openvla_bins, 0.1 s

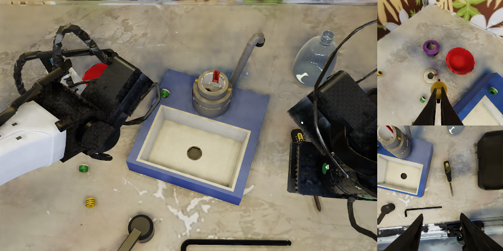R 187 68 531, 3 15 99, 100 8 -4, 65. L -190 -26 659, -37 -18 91, 83 -50 24, 8. Camera 696, 0 -48 -88

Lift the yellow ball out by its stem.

128 128 128 128 128 128 179 127 128 128 128 127 127 0
